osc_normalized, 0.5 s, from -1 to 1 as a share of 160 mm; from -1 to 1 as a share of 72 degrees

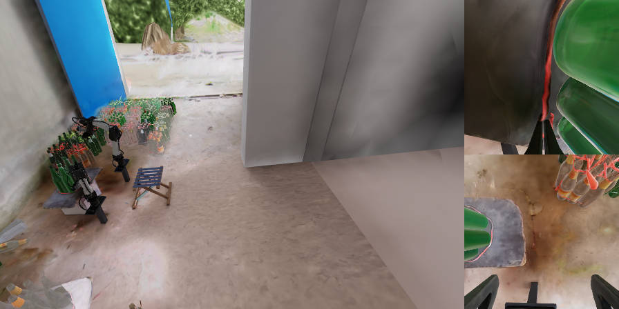R 277 -324 527, 48 0 -88, 1 -100 1, 94. L 214 62 248, 45 -31 -84, 76 -35 54, 3. Camera -1187 1599 1693, 0 -82 -58, -100 0 0

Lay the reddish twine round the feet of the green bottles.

[0.000, 0.000, 0.000, 0.000, 0.000, 0.000, -1.00, -0.005, -0.001, -0.002, 0.000, 0.007, 0.000, 0.66]
